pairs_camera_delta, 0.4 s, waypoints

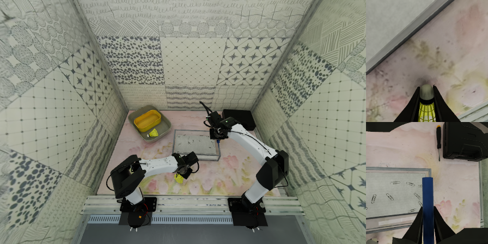R 221 87 823, 16 25 96, 99 -7 -14, 19. L 10 321 827, 13 49 86, 78 49 -39, 24. Camera 872, 0 -64 -77

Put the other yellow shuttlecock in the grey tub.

R: position x=-2 y=+19 z=+11 rotation rx=-2.4 ry=-0.4 rz=+0.5 grip=-19 | L: position x=-56 y=-75 z=-61 rotation rx=+1.6 ry=+2.0 rz=+0.3 grip=-4
